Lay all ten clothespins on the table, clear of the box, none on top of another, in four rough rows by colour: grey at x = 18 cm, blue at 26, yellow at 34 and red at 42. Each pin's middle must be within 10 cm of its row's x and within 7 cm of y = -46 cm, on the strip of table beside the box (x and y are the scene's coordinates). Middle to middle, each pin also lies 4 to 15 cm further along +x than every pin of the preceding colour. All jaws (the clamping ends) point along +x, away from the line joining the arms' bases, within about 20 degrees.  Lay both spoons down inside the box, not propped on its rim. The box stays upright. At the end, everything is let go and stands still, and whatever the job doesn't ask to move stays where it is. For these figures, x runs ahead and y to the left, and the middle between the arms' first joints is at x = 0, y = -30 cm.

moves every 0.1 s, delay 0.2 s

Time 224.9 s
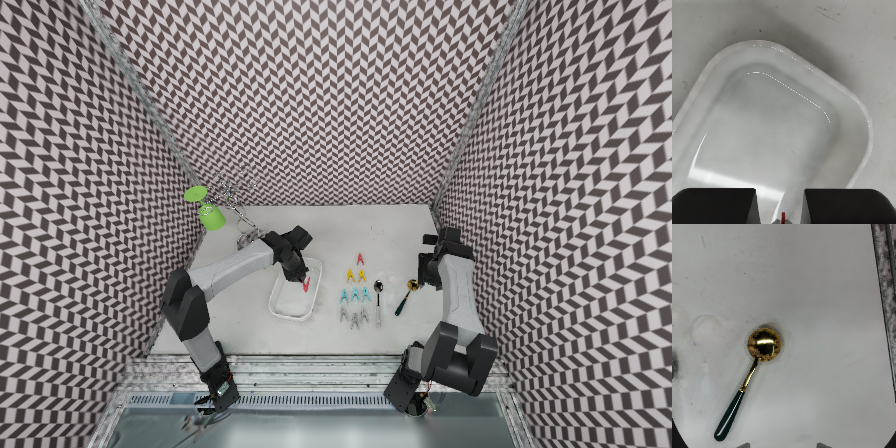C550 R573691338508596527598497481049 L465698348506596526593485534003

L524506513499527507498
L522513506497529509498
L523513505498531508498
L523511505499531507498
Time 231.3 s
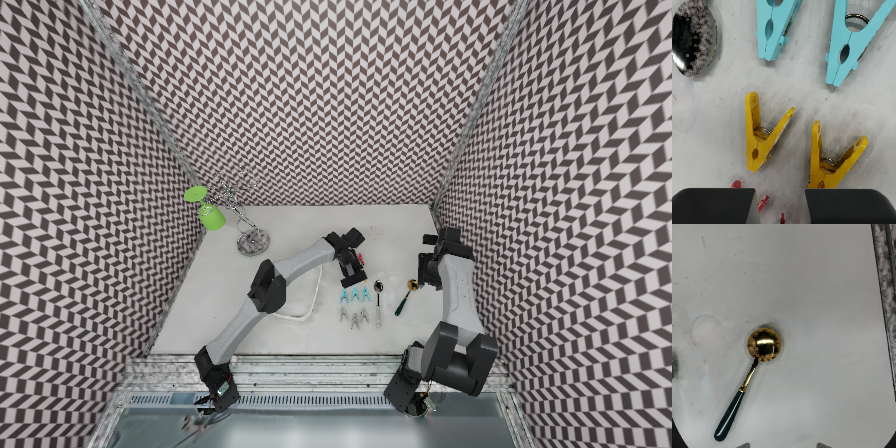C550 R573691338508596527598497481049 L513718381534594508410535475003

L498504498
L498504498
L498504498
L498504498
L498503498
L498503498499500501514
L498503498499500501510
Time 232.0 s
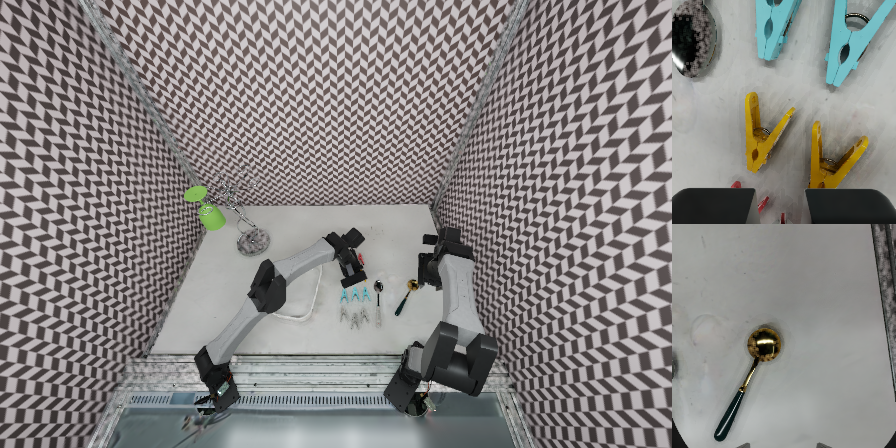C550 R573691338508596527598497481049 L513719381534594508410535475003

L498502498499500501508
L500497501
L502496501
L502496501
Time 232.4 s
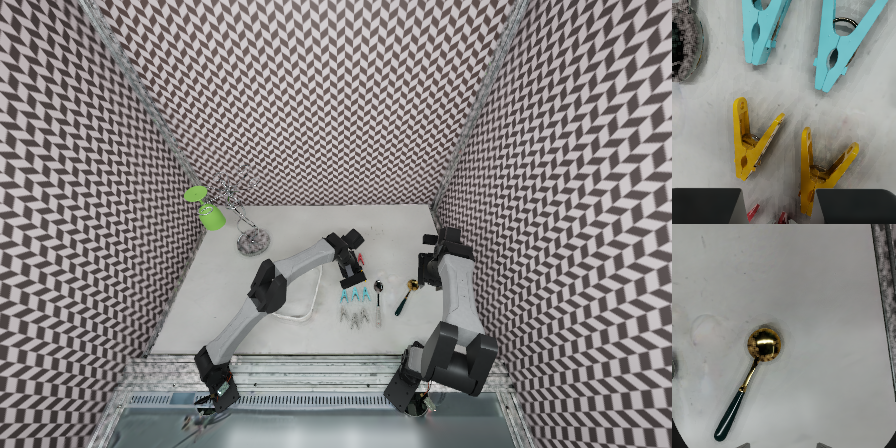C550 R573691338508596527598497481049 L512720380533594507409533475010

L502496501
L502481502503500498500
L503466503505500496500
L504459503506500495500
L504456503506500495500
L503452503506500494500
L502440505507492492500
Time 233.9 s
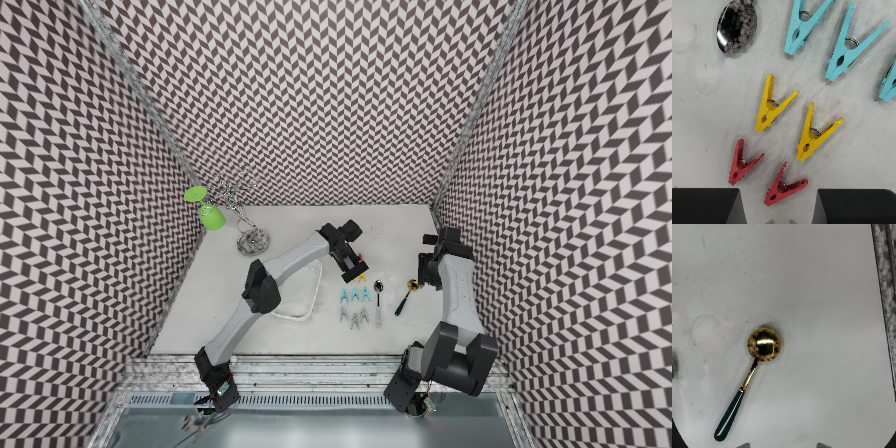C550 R573691338508596527598497481043 L506704379531594511418533453018

R475502494504502498500 L475462492501481496500
R471507495503502499500 L470471489500479497500
R473509494 L475474492500482496500
R472509494503503500500 L473471493500480496500
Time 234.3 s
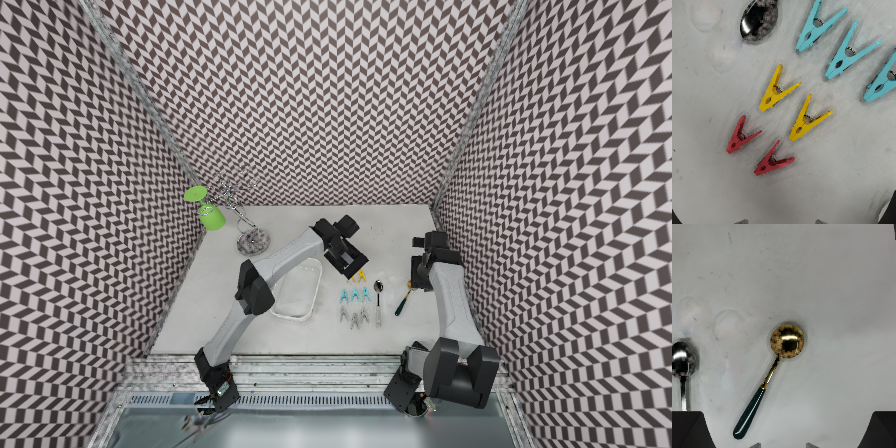C550 R564692337508595531599497485033 L499698375529595513428530438049

R469508495504503500500 L469469493500477497500
R464508493504502500500 L463469491499474498500
R465507494503503501500 L460470488499472499500
R469506495503504501500 L461472488500471498500
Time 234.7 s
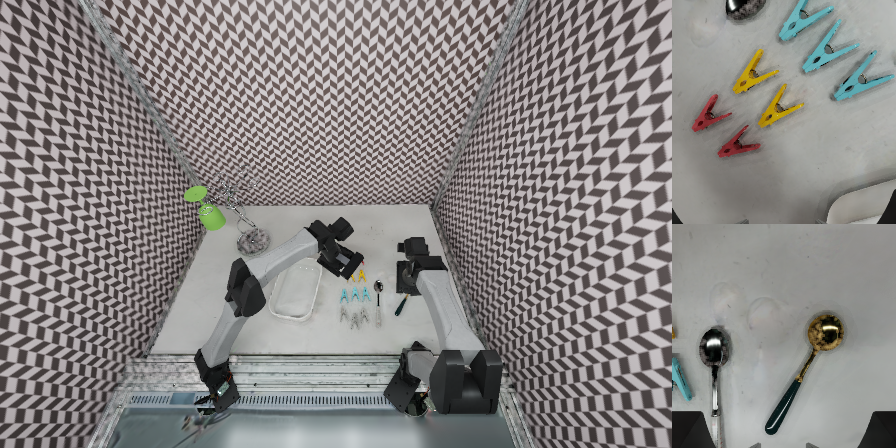C550 R553696335506595532599498488033 L490698371524596511441524423049

R471505495504504501500 L462474489501471497500
R474508495501504500500 L463475489502470496500
R477511494499503500500 L465475491503470496500
R480511496499503500500 L466475491503470495500
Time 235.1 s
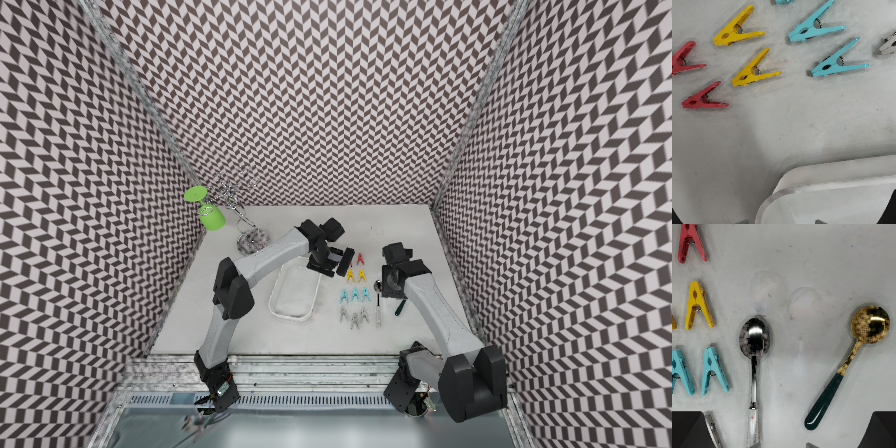C550 R541699333504594533599500489033 L478697365518598510463516408049

R483512496499503500500 L467476491504470495500
R488512498500503500500 L467477491504470495500
R493512499500503500500 L467478491505470495500
R497509499 L467480491505470495500
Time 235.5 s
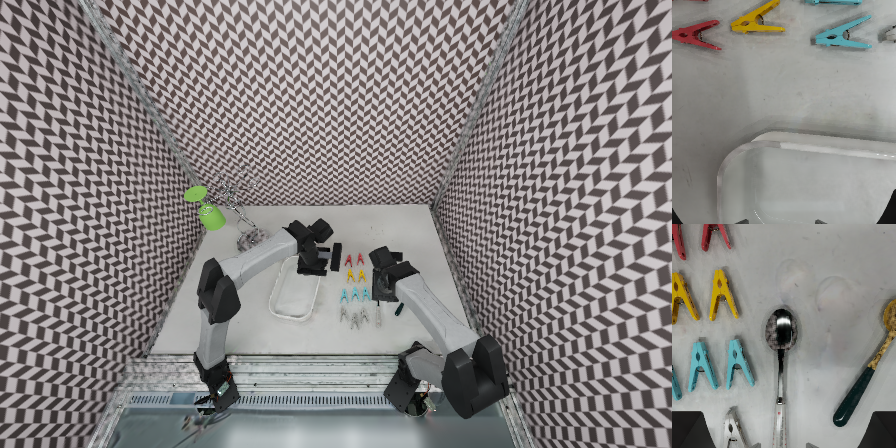C550 R534702332503595532599501489033 L466696360513598511491512401049

R499506498 L467481490505470496500
R500503499 L468481490506470496500
R500503499 L469482491506470496500
R500503499 L469482491506470496500
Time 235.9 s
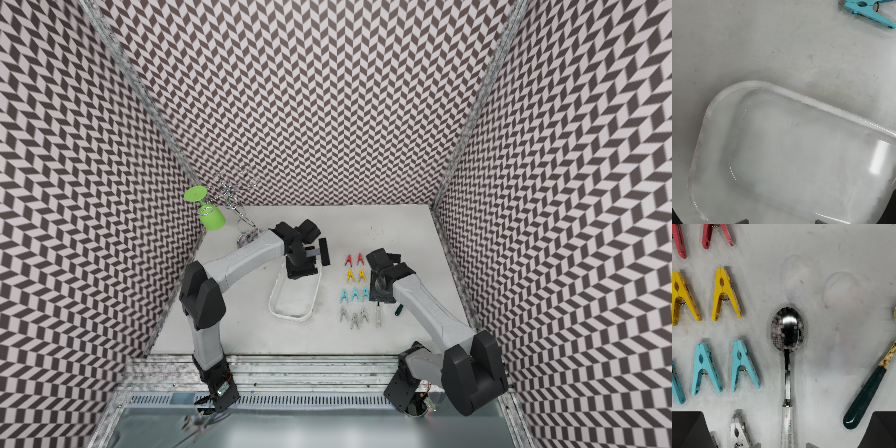C550 R533704332503595532599502487033 L456695356510599513520511403049

R500503499 L469483491507470496500
R501502499 L468484491507471496500
L469485490508471496500
L469486491508471496500
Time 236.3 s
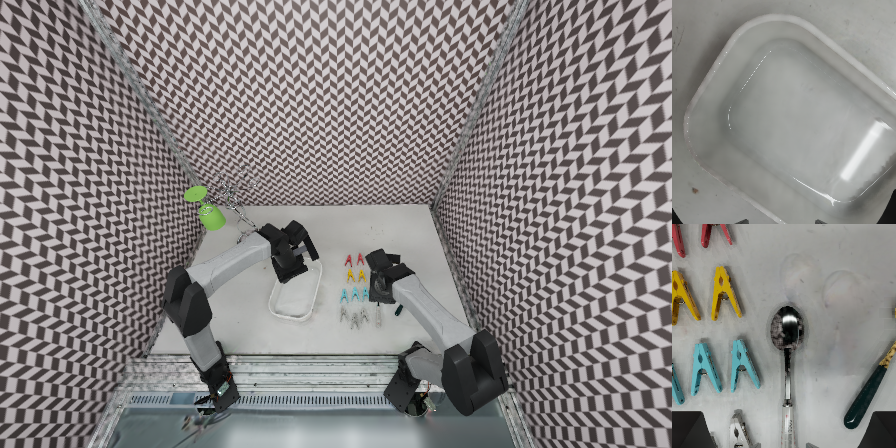C550 R533704332503595532599501487033 L445695351505599514547510412049

L469486491508471496500
L468487491508471496500
L468488491508471497500
L468488490509471497500
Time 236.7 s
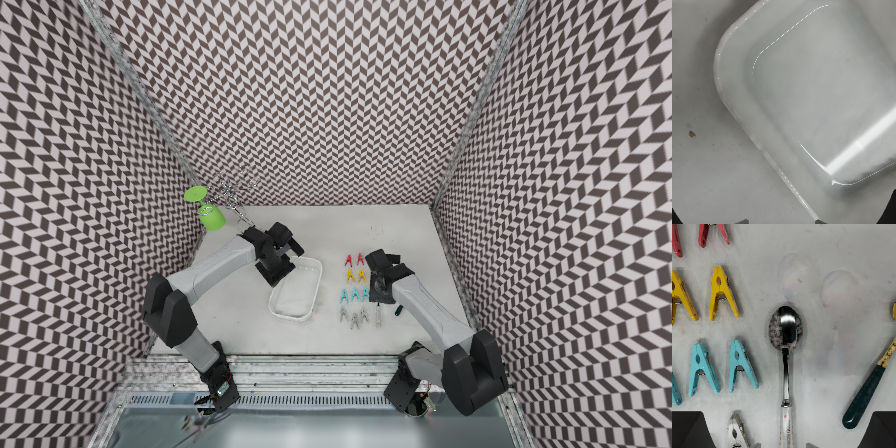C550 R533704332504595532599500487033 L435694346502599516570510430049

L468488490509471497500
L466487488509472497500
L465487487508472498500
L465487486508472498500
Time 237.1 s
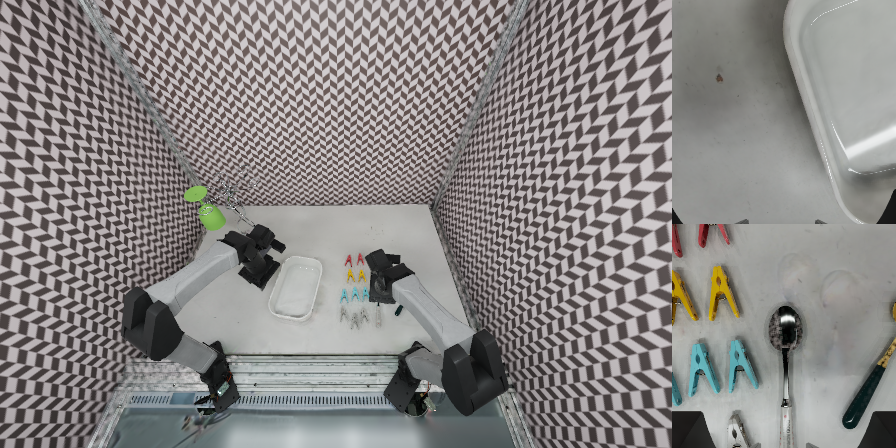C550 R533704332504595532599500487033 L424693341498598518588510454049

L465487485508472499500
L464487485508473499500
L464486485508473499500
L463485484508473499500
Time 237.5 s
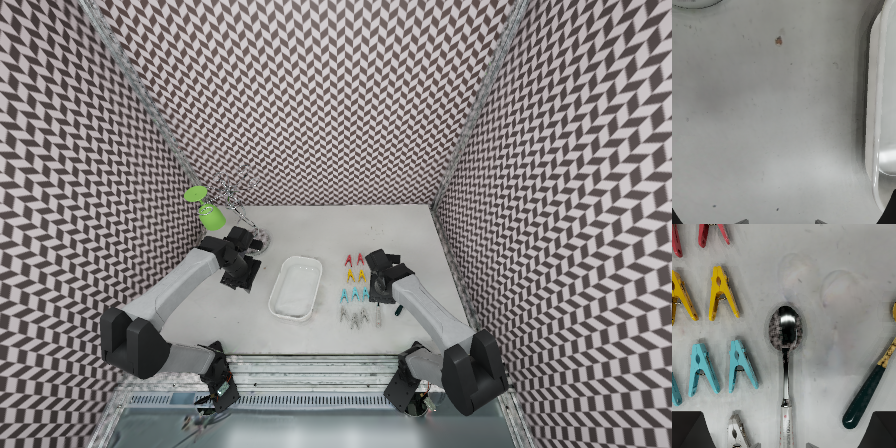C550 R533704332504595532599500487033 L413692336494598520598510482049

L462485483508474499500
L465485483508475498500
L468486483508477496500
L471487484508481496500
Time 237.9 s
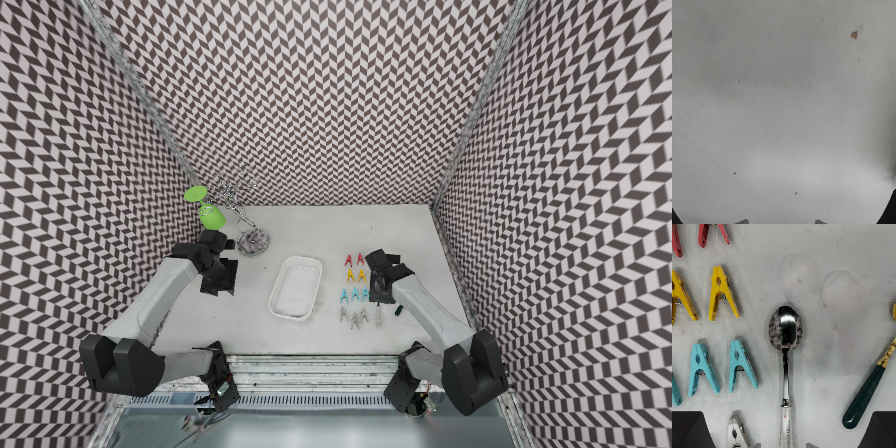C550 R533704332504595532599500487033 L401688331490597522599508512049

L473488485507484497500
L485491490506492499500
L487488494507495500500
L487485496508496500500
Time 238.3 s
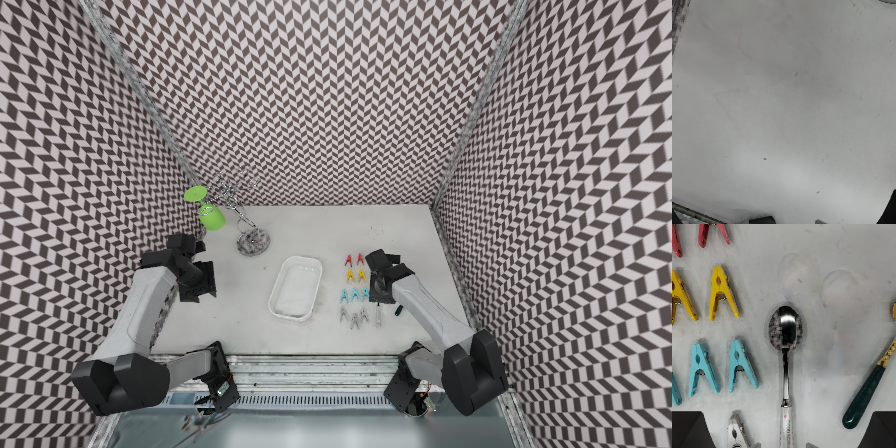C550 R533704332504595532599500487033 L390685327487596523593504537049

L485482497509495501500
L491483500508498502500
L492483501508499502500
L490484501508498502500
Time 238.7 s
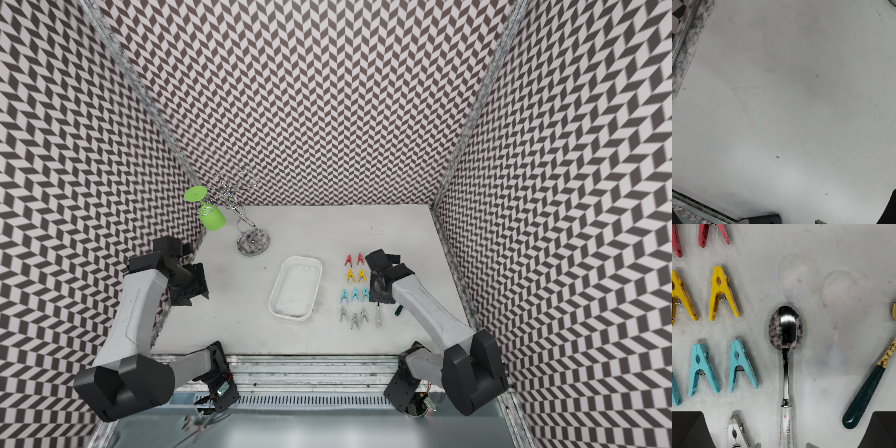C550 R533704332504595532599500487033 L386684325486596523590502544049

L489484501508497502500
L490484501507498502500
L491485502507499502500
L491486502506499502500
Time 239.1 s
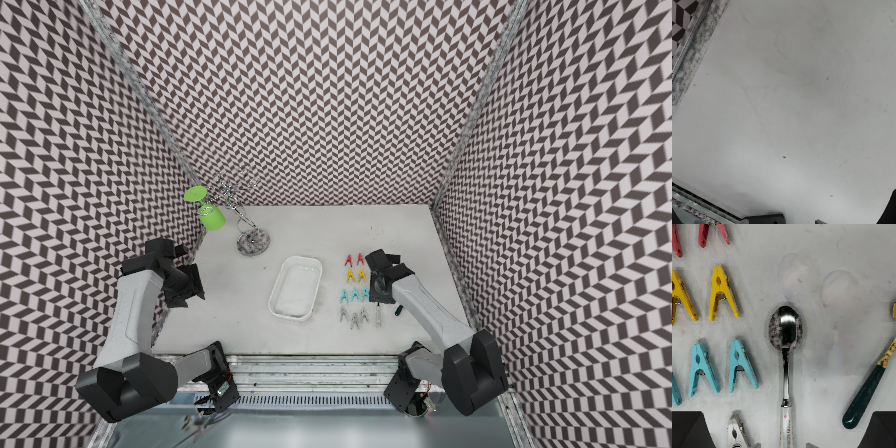C550 R533704332504595532599500487033 L383684323486596523588501548049

L490488502505499502500
L492488503505500502500
L495488504505501502500
L497488504505502502500
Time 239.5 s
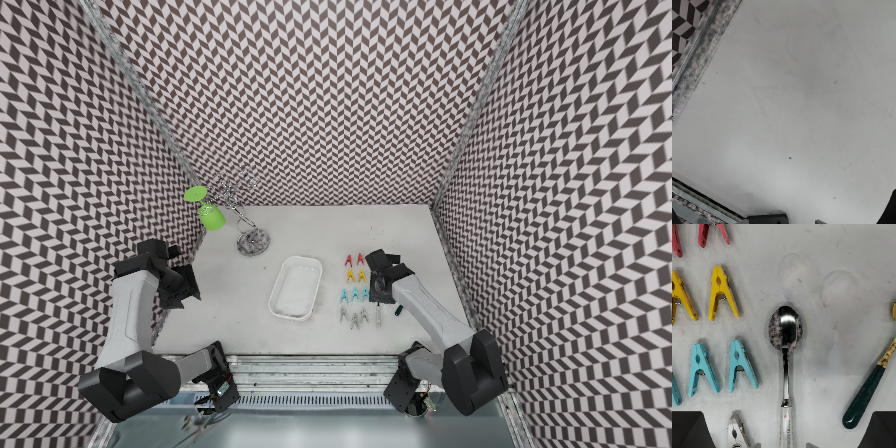C550 R533704332504595532599500487033 L381683323486596523586500551049

L497488504505501502500
L497489504505501503500
L497489505505501503500
L498491504505501502500
